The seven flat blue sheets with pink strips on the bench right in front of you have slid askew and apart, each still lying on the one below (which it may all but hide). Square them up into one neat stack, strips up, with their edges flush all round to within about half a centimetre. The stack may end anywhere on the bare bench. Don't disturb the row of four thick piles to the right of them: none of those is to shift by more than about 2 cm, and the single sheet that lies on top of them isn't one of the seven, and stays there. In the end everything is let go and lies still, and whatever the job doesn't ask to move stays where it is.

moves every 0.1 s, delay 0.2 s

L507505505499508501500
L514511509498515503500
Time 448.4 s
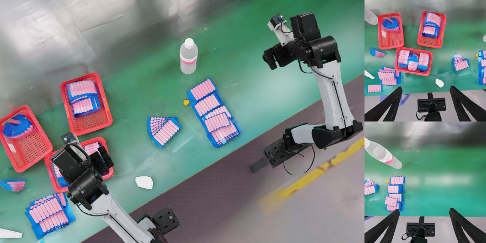C576 R581782380475589539586502551095 L432784290480589540588498548095

L523519515497520504500
L529520520498521505500
L526515519500518506500
L523515519501517506500
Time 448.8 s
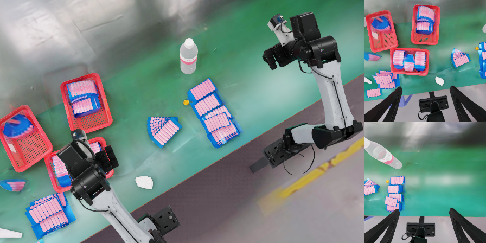C576 R581782380475589539586502551095 L437789293486591538593500536095

L522517520501516507500
L521517519501515506500
L523517520501516506500
L522517521502516506500
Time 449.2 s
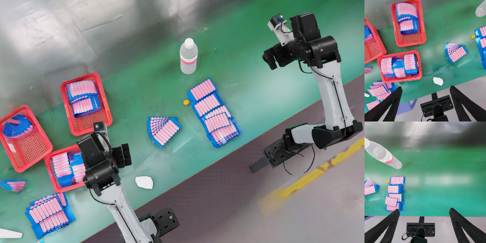C576 R581782380475589539586502551095 L447797298491592538599503516095

L521517520502515506500
L522519521502516506500
L522520522501516506500
L520520521501516505500
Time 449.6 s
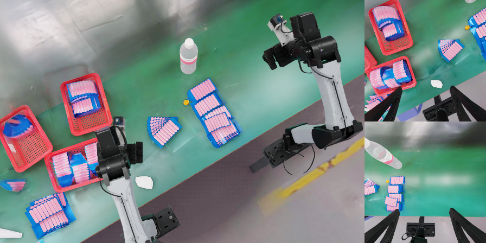C576 R581782380475589539586502551095 L456805304495593537600506499095

L520524522500516505500
L521527522500517505500
L521525521500516504500
L521526521500517504500
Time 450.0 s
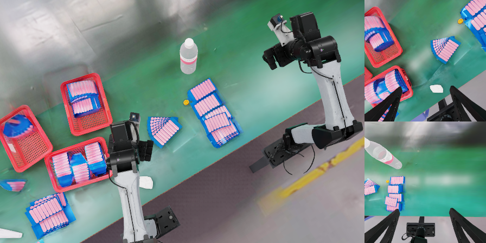C576 R581782380475589539586502551095 L463812309498593537598510482095

L520527522501517504500
L520527520501516504500
L520530519500517504500
L519531520500518504500
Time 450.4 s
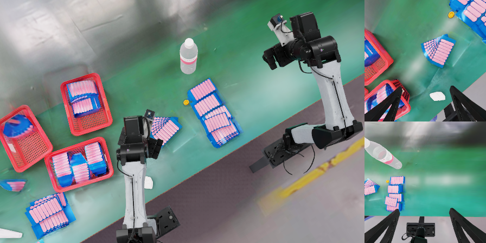C576 R581782380475589539586502551095 L471822314501594534593511465095

L517530518501517504500
L515530516501517504500
L513527514501515503500
L511524513501514503500
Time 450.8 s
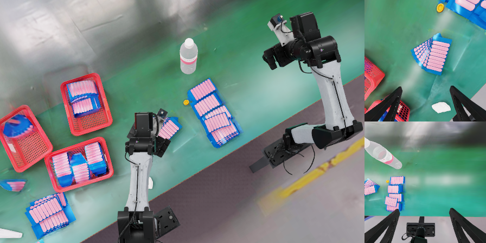C576 R581782380475589539586502551095 L477832318504595531586513450095

L510521511501512502500
L508517508501511501500
L507514506501511501500
L506513504500511501500
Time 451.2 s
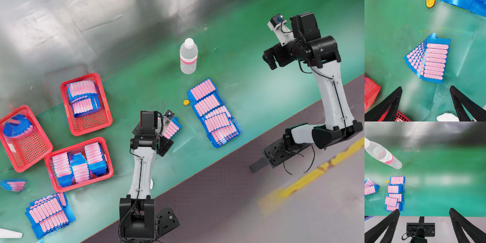C576 R581782380475589539586502551095 L479840321505595530578515440095

L506512503499511501500
L506512502499510500500
L506512501498510500500
L507512501498510500500
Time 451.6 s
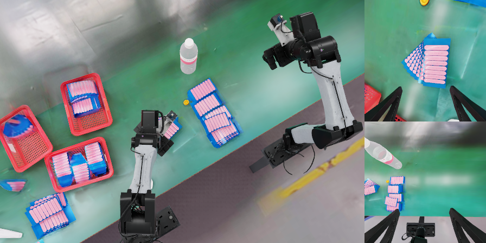C576 R581782380475589539586502551095 L480843322505595530573517434095

L506510500498509500500
L505506500499506499500
L505503499500504499500
L505502499500503499500
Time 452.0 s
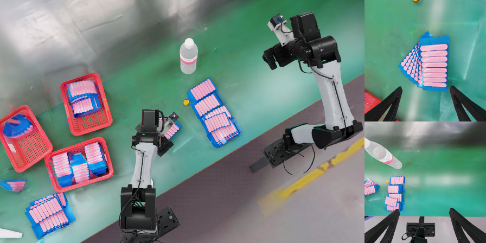C576 R581782380475589539586502551095 L480846323506596528568517428095

L505503499499503499500
L505502498
L504502499
L503502499
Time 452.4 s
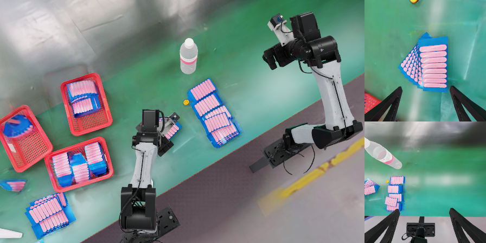C576 R581782380475589539586502551095 L481846323507596528566517427095

L501502499
hold
hold
hold
